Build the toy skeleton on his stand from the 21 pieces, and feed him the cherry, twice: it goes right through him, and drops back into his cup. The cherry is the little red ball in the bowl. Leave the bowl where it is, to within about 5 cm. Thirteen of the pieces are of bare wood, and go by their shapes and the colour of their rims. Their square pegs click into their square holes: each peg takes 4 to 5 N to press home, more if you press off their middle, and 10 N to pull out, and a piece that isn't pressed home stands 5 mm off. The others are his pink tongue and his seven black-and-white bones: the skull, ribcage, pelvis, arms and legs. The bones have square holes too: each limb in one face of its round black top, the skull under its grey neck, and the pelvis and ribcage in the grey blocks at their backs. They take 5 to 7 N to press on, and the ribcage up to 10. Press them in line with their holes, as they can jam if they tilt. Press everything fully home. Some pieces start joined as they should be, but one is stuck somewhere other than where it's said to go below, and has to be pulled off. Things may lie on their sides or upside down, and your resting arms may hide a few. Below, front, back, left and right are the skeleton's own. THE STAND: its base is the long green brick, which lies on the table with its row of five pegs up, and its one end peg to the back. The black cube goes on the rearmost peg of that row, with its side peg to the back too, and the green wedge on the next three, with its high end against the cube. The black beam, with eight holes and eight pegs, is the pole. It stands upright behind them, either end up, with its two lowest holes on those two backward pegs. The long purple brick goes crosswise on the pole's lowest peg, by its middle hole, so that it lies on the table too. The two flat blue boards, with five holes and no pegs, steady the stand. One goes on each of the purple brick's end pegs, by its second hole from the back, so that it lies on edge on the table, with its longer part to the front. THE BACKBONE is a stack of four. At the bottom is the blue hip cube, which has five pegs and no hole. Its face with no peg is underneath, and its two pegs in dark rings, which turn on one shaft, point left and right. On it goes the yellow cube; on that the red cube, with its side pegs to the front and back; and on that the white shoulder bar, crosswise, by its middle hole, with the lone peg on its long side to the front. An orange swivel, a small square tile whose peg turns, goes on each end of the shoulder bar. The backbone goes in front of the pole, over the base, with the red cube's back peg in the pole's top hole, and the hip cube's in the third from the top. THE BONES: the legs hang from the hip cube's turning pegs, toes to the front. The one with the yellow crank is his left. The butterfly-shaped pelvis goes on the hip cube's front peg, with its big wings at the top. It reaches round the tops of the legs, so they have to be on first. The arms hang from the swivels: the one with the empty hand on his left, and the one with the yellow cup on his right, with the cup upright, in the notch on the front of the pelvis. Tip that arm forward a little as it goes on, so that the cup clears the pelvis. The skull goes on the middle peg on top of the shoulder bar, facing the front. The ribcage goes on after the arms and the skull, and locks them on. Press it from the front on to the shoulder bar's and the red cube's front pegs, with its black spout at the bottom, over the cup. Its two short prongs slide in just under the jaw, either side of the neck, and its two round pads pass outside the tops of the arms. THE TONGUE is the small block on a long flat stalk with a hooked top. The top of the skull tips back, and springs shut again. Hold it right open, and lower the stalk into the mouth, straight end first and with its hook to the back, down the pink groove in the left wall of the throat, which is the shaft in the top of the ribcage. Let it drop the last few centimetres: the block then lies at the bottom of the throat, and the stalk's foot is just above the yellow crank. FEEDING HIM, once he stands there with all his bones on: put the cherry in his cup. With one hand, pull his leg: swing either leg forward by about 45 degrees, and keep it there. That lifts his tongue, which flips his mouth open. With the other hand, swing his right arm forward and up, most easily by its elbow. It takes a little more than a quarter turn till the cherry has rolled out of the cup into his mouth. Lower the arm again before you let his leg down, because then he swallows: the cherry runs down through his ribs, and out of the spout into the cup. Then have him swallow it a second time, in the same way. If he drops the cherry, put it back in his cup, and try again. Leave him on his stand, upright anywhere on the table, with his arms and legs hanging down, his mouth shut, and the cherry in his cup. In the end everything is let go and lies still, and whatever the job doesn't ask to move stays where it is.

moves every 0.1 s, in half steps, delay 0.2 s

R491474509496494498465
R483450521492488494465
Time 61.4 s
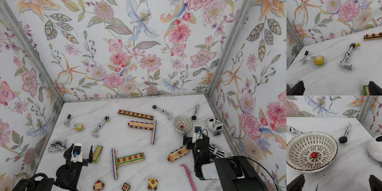C546 R573699363513528595599492489084 L416691342495512599597524502093

R466436528489478489482
R452440529483468485500
R443480512473460480500
R436508500465454480500
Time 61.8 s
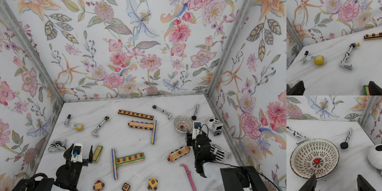C546 R570689367508528596599489495058 L416691342495512599597524502093

R432516492467450480500
R430506492471448482500
R427498489477446485500
R425496487481446487500
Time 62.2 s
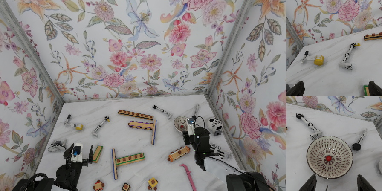C546 R563692367493545589596480518058 L416691342495512599597524502093

R425498481483444489500
R425500479483444489500
R425502477483442491500
R425506475484442493500
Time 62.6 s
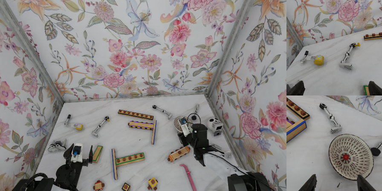C546 R554694365475555580588478543058 L416691342495512599597524502093

R426510471484440497500
R426512465484440499500
R424508465486440501500
R422504463486440503500
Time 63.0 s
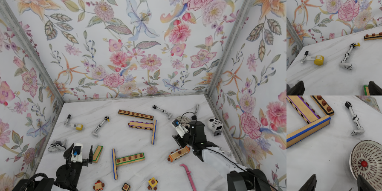C546 R544696361457563564571480568058 L416691342495512599597524502093

R422502459488438507500
R425500455487438511500
R427500451489438513500
R425498449489440517500
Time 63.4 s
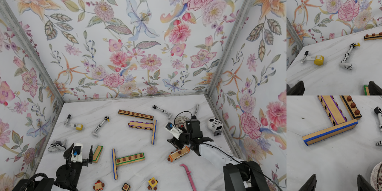C546 R536698358443566549554485583058 L416691342495512599597524502093

R425496449491440521500
R425494447491440523500
R427492447490442527500
R427490445490442529500
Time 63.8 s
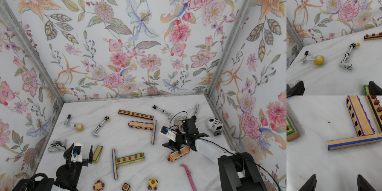C546 R526701353429564529531492595058 L416691342495512599597524502093

R429488445492444534500
R431488446492446538500
R431488444491450542500
R435488446491454544500
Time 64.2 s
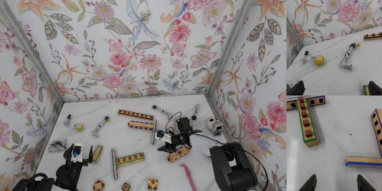C546 R517703347418556508507497600058 L416691342495512599597524502093

R449484457492464536500
R456484467494472532500
R461484476496476530500
R463488476494480528500
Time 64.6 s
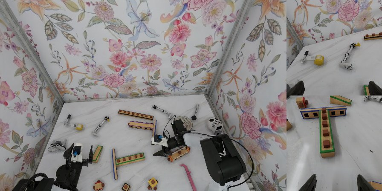C546 R509705342411545491490500600058 L416691342495512599597524502093

R467492478495482524500
R471488480495484522500
R477486483495486520500
R479488485493490516500
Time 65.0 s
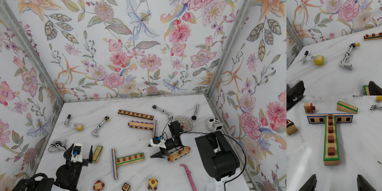C546 R505707340409538485483499599058 L416691342495512599597524502093

R479490487493492514500
R479494485493492514500
R483496483489492511500
R489496481487494509500
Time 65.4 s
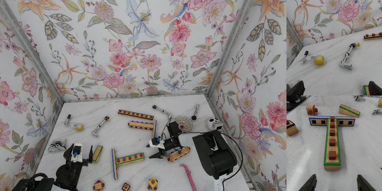C546 R503707340408536483480495598058 L416691342495512599597524502093

R491494481485494509500
R493492482485496509500
R493492480486496507500
R493492480486496507500
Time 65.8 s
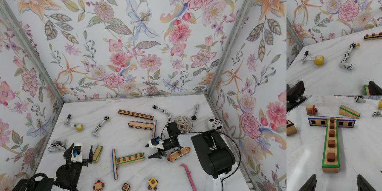C546 R502708340408535483480494598058 L416691342495512599597524502093

R495494478486494507500
R496494476484494507500
R496494476484494507500
R496494476484494505500
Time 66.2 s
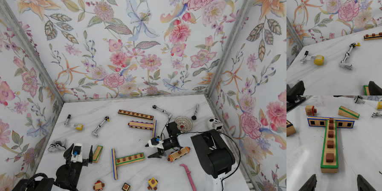C546 R502707340408534483480494598058 L416691342495512599597524502093

R495494478484494505500
R495494478484494505500
R495494478486496505500
R495494480486496507500
R495494480486494507500
R495494478486494505500
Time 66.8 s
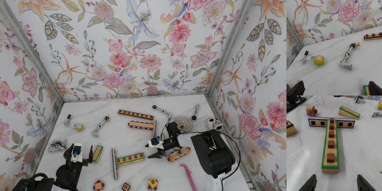C546 R502707340408534483480494598058 L416691342495512599597524502093

R495494478486494505500
R495494478486496505500
R495494478486494505500
R493494478486494507500
R489494477484494507500
R489494477484494507500
R489494477484494507500
R493494480484496507500
R495494482486496505500
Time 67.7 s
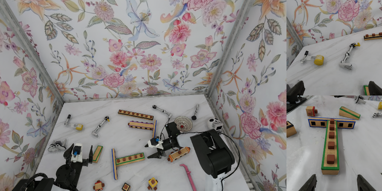C546 R501707340408534482479495598058 L416691342495512599597524502093

R495494480486496505500
R495494480484496505500
R495496480484496505500
R495496480486496505500
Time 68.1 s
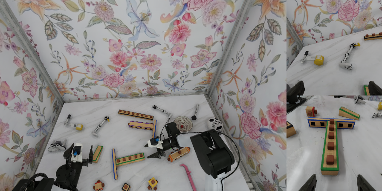C546 R501707340408534483480495598058 L416691342495512599597524502093

R495496480486494505500
R495496478486494505500
R495496478486494505500
R495494478486494505500
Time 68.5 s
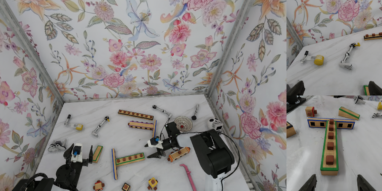C546 R501707340408534483480495598058 L416691342495512599597524502093

R495494478486494505500
R494494472480494507500
R492492463475492508500
R493492459471490510500
R493492455467490512500
R494492462469492510500
R496492468475494508500
R497492478482496505500
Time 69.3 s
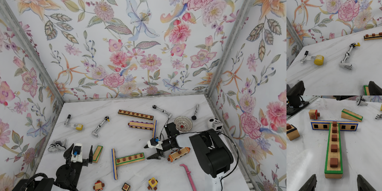C546 R500707338407530479478499597058 L416691342495512599597524502093

R501496484488498503500
R501496490492498501500
R502498496496500500500
R504498498498500500500
R502498496
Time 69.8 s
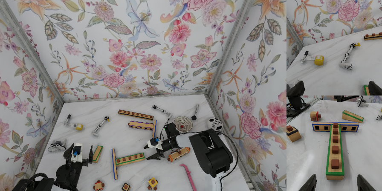C546 R500707338407530479478499597058 L416691342495512599597524502093

R502498494
R502498492
R502498492494500500500
R503498490494500500500
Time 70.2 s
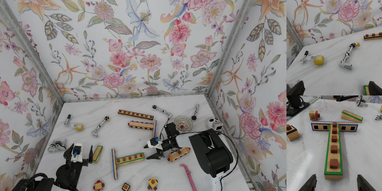C546 R500707338407531480478498597058 L416691342495512599597524502093

R503498490492498500500
R503498488492498500500
R503498488490498499500
R503496488492498500500
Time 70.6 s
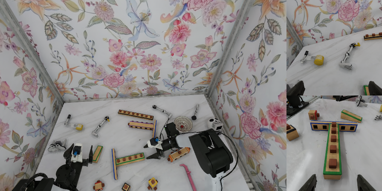C546 R500707339407531480478497597058 L416691342495512599597524502093

R503496490492500500500
R503496490492500500500
R503496490492500500500
R503496490492498500500
R503496488492498500500
R503496488490498501500
R503496490492500501500
R503496490492500501500
R503496488492498501500
R503496486490498499500
R503496486490498499500
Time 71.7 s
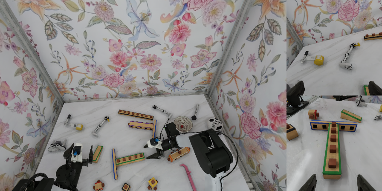C546 R500707339407531480478496597058 L416691342495512599597524502093

R503496486488498499500
R505496488490500499500
R503496488490500499500
R503496488490498501500
